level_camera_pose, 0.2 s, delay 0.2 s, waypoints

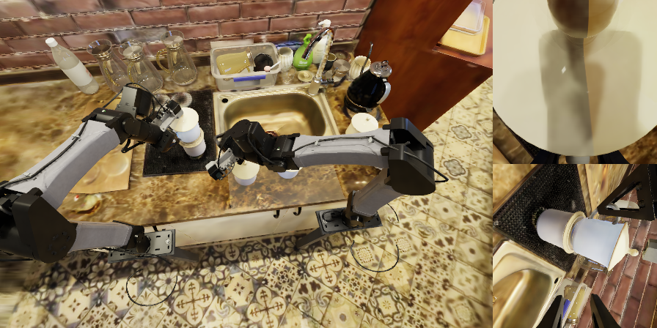R -88 572 369, -68 49 54, -47 -86 19, 29. L -253 600 398, 25 89 40, 81 4 -58, 36. Camera 761, -1 89 45, 100 1 0
R478643342432549554453414519029 L437650349525589540581504442036

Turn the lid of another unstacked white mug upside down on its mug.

R493650330444580520441444559030 L435642343525588540581503442036
